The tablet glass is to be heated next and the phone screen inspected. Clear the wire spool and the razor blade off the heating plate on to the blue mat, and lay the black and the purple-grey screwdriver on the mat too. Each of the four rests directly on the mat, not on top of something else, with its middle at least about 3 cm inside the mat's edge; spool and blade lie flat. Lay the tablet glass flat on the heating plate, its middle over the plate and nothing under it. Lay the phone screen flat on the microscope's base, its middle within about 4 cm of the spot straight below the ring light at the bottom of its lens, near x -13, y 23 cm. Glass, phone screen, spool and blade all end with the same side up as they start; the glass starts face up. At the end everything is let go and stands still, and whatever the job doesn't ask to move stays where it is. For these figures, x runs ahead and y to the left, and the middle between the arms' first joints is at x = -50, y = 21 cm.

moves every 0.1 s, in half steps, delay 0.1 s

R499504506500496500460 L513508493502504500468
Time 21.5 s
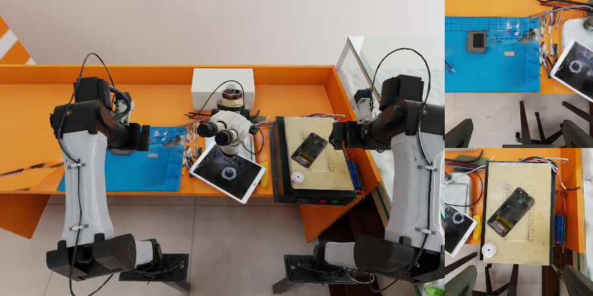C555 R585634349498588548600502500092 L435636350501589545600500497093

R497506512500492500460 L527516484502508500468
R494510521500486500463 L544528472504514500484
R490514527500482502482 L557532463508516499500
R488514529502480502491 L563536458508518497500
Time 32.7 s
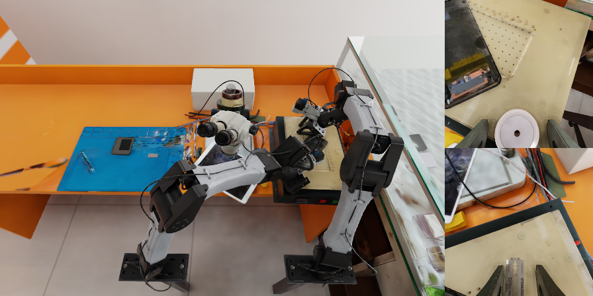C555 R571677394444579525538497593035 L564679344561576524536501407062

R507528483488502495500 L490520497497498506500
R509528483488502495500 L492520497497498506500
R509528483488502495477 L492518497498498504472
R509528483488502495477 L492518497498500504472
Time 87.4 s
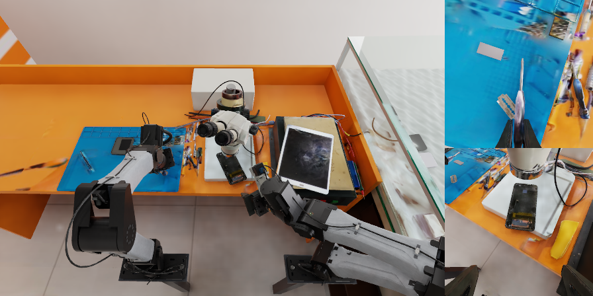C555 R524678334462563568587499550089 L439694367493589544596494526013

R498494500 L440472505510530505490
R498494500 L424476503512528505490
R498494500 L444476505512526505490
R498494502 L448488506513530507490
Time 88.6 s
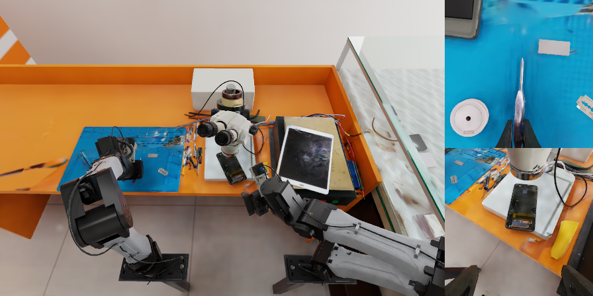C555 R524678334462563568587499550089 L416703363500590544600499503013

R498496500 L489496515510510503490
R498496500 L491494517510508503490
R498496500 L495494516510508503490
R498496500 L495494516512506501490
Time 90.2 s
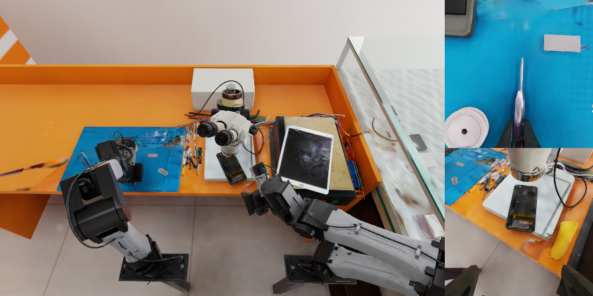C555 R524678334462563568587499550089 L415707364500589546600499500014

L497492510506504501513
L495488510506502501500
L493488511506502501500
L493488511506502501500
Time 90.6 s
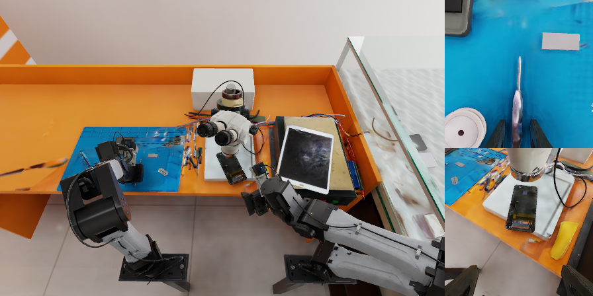C555 R524678334462563568587499550089 L415707364501589546600499499027

L493478509506502501500
L493468507506502501500
L492442503506502501500
L492416501508502503500
L491398509510498505500
L488382525515496507500
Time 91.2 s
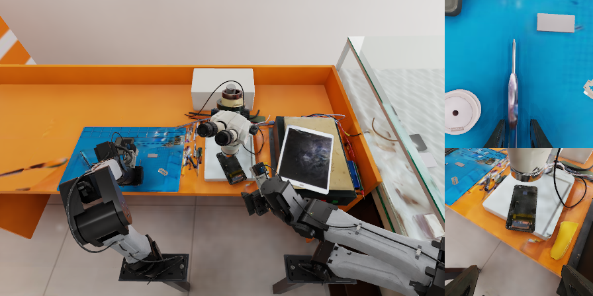C555 R524678334462563568587499550089 L417704359504591540600496500027

L509400537506486503500
L532422545498478500500
L555442551494472499500
L561456551494468499500
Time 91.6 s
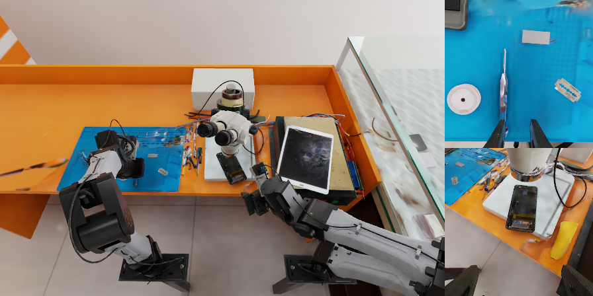C555 R524678334462563568587499550089 L423695362504594535600494504027

L558466547492466499500
L558468545492466499500
L560466549494466499500
L567466552496466498500
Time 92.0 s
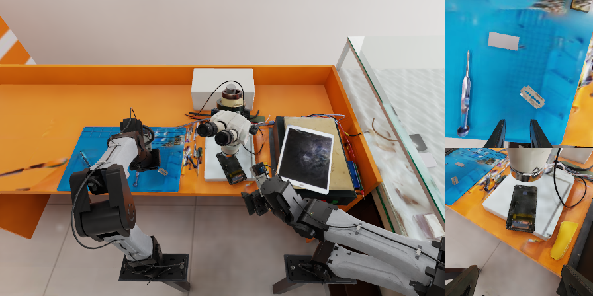C555 R524678334462563568587499550089 L436695366504597524599492515027

L542466543502472500500
L542470543502472500500
L552470542500472498500
L571472550498472498500
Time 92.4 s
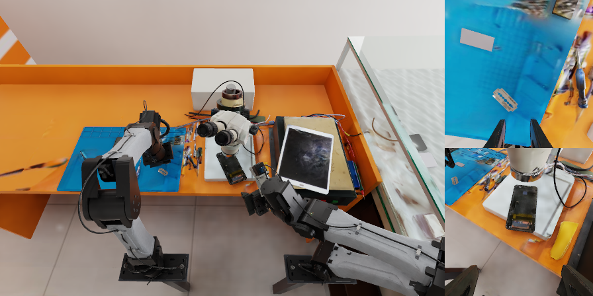C555 R524678334462563568587499550089 L446695369503598518596493526027

L550472540502478498500
L550476542502474498500
L551478538498474498500
L560482543498474496500
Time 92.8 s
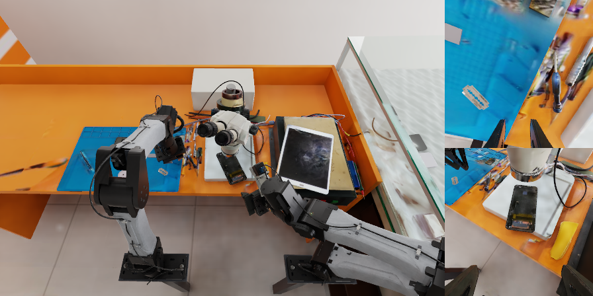C555 R524678334462563568587499550089 L456696372503599511593493536027

L547480536502478498500
L535484533504480498500
L529488530504482498500
L526492528502484498500
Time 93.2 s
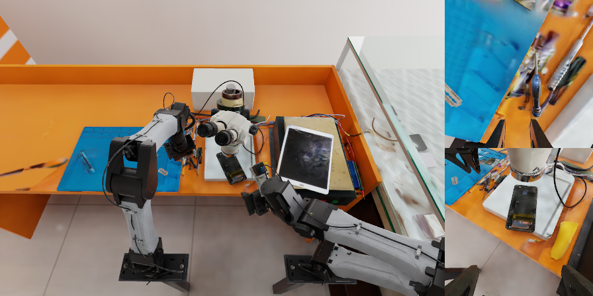C555 R524678334462563568587499550089 L462698375503600506590495544027

L524492526502486496500
L520488526504488496500
L518482525506492495500
L518484523508494497500
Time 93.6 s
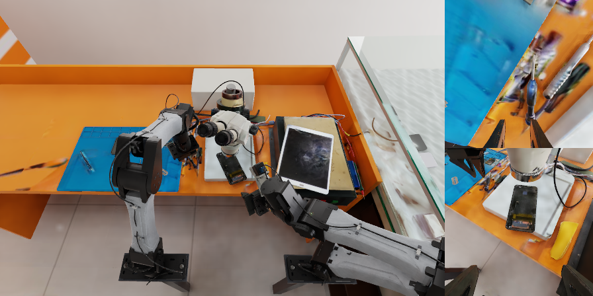C555 R524678334462563568587499550089 L464701375502600503587497548027

L516486523508496497500
L514490523508496497500
L512488521508496495500
L512482521510498495500
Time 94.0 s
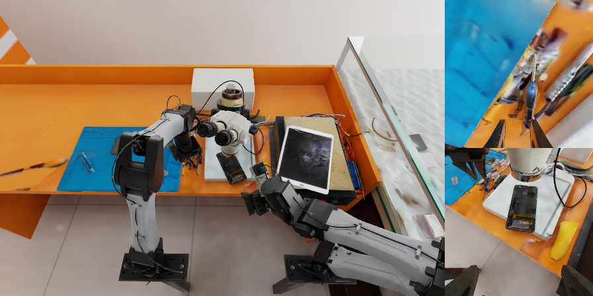C555 R524678334462563568587499550089 L465703375502600501587498550027

L512478523510498497500
L510478521510498497500
L510478521510498497500
L512478521510500497500
L510478521510500497500
L510478521510500497500
L510478521510500497500
L510478521510500497500
L510478521510500497500
L510478521510500497500
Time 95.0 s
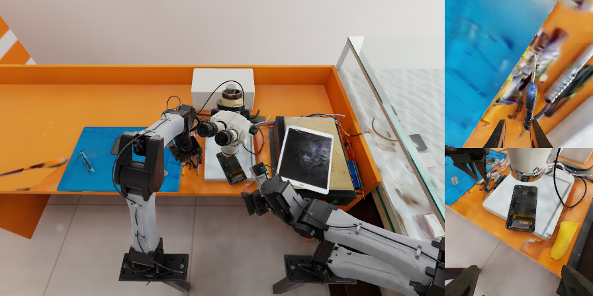C555 R524678334462563568587499550089 L465703376502600502586497550027

L508482517508498497500
L505486510
L502490504
L502492504
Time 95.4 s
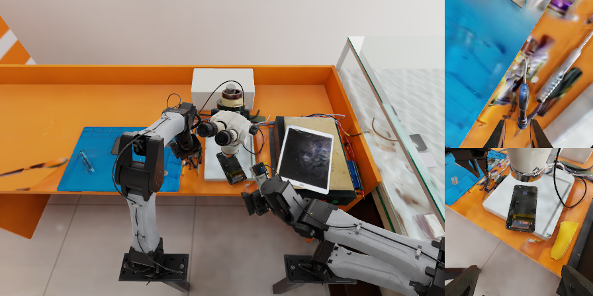C555 R524678334462563568587499550089 L466701377503600504586496551027

L502492504
L502492504
L502492504
L502492504
L502492504
L502492504
L502492502
L500492502
L500494502
L500494502
L504504500
L508512497
L507524491
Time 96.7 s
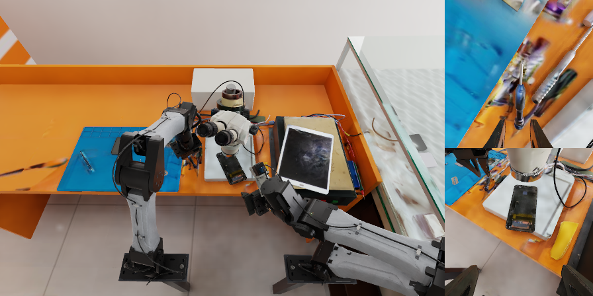C555 R524678334462563568587499550089 L467701379504600507586493551027

L503532484
L498538476492498503500
L496538474490498503500
L494540476490498503500
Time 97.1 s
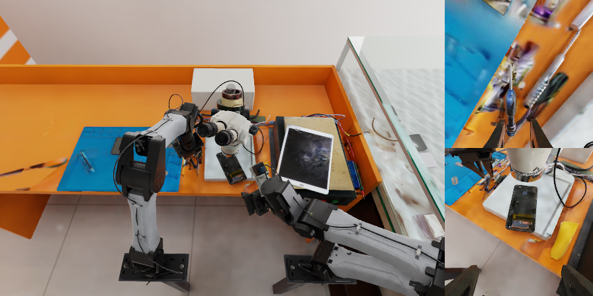C555 R524678334462563568587499550089 L468703380504599510586491551027

L492542477490500503500
L492542475488500503500
L492542473488500503500
L492544473488500503500
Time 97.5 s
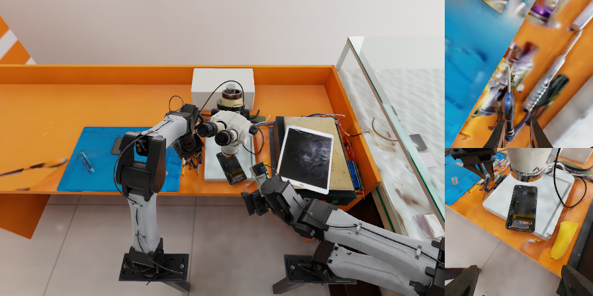C555 R524678334462563568587499550089 L469704380505599511586491551027

L492542473488500503500
L492538473486500503500
L492534475488500503500
L492532475488500503500
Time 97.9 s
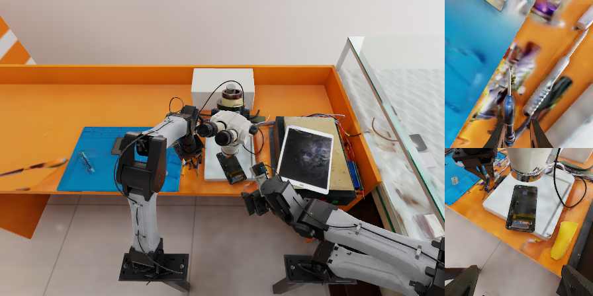C555 R524678334462563568587499550089 L468705380505599510586491551027

L492532475488500503500
L492532475488500503500
L492532475488500503500
L492532475488500503500
L492532475488500503500
L492528479490500503500
L492524481490500503500
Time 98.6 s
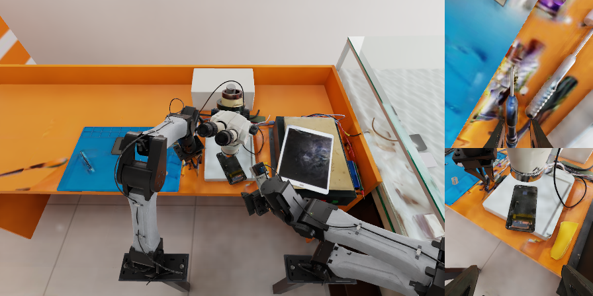C555 R524678334462563568587499550089 L468706379504599509586491551027

L494524480490500503500
L494524480490500503474
L492524481490500503474
L490524481490500505490
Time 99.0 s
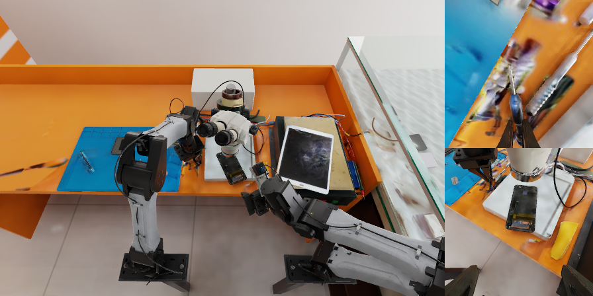C555 R524678334462563568587499550089 L469706380506599510586490551006

L490524483490500505500
L490526481490500505500
L490526481490500505500
L490528481490500505500
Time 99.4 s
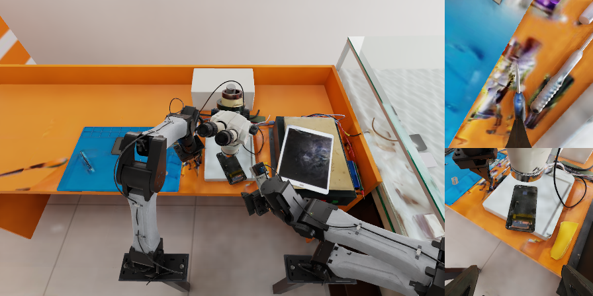C555 R524678334462563568587499550089 L469705380506599510585490551000

L490528481490500505500
L490528479490500505500
L490528479490500505500
L490528479488500505500
L490528479488500505500
L490528481490500505500
L490528481490500505500
L490528479488500505500
L490520483490500505500
L493512485492500503500
L497494490496500502500
L499476494500498500500
L505472488500496498532
L511470485502492496532
L515468489505492494520
L515464487505490494500
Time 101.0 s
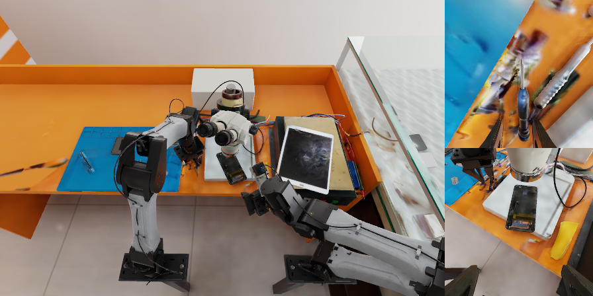C555 R524677334462563568587499550089 L470706377506600507584491553032

L511462493507492493500
L511464493507492493500
L511466491507492493500
L511468491507492493500
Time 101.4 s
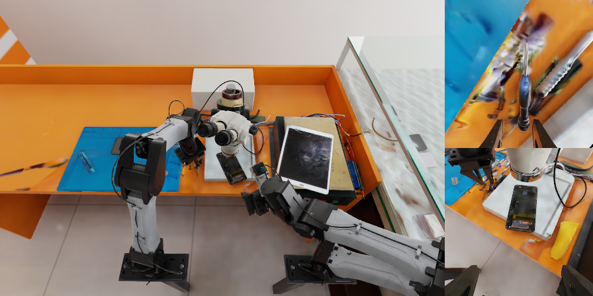C555 R524677334462563568587499550089 L471705374507600507582490557032

L510468497507494493500
L506468503508496495500
L505470506508498497500
L505470506508500497500
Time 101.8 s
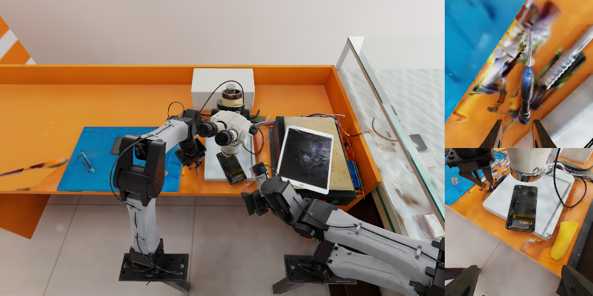C555 R524677334462563568587499550089 L472704373508599507580489559032

L505470506510500497500
L505470506510500497500
L505470506508500497500
L505470508508500497500
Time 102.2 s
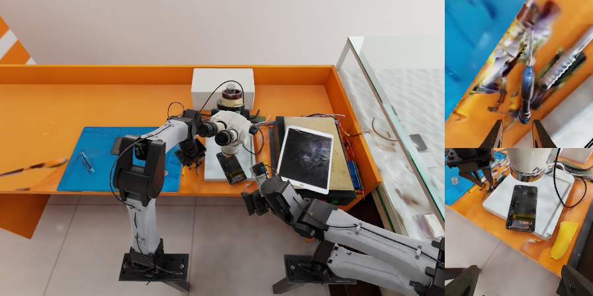C555 R524677334462563568587499550089 L472704373509599507580489559032

L505470508508500497500
L505470508508500497500
L505470508508500497500
L503470508508500497500
L503470508508500497500
L503472508508500497500
L503476508508500497500
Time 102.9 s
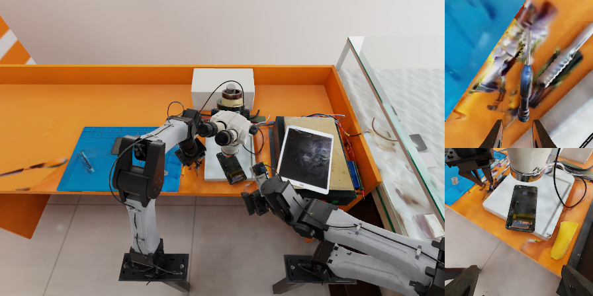C555 R524677334462563568587499550089 L472704373509599508580488559032

L503476506508500499500
L503476506506500499500
L503478506506500499500
L501480506506500499500
L501480506506500499500
L501480506506500499500
L501480506506500499500
L501480506506500499500
L503482506
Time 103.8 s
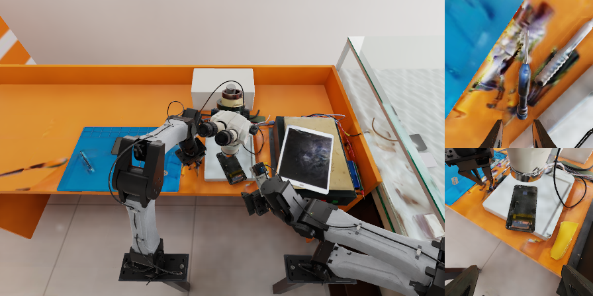C555 R524677334462563568587499550089 L472702374509599509580487559032

L502486504
L502492502
L500496502
L500496502
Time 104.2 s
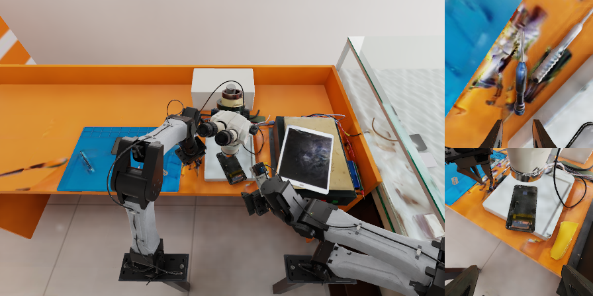C555 R524677334462563568587499550089 L472701374510599510580486558032

L500504500
L502514498502498500500
L502524498
L499530492
L497530492
L497530492
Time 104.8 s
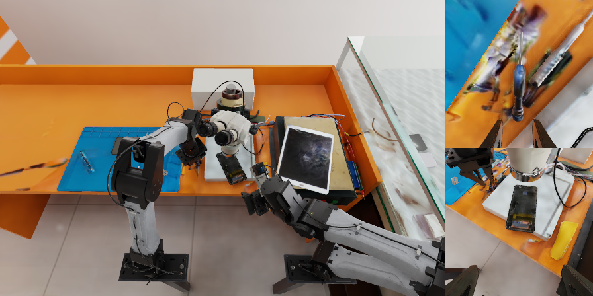C555 R524677334462563568587499550089 L473703374510599512580484558032

L497530494
L497532494
L497530492494498501500
L497532490492498503500
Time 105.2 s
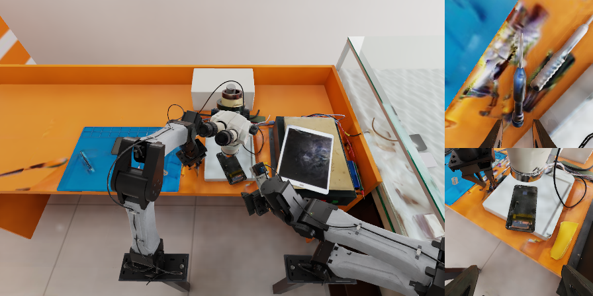C555 R524677334462563568587499550089 L473705375511598514579483558032

L497534490492498503500
L497534490492500503500
L497534490492500503500
L497534490492500503500
